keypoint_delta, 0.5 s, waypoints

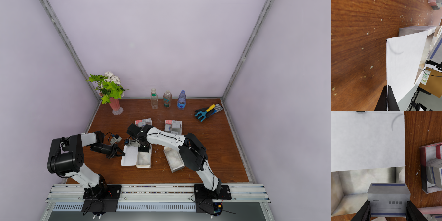R -139 798 357, -16 97 15, 3 -15 99, 48. L -277 841 326, 77 64 -2, 64 -77 1, 1. Camera 889, 0 77 64, 100 0 0

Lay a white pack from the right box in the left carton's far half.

R494497498494495515489502476 L500500500497504500503497500
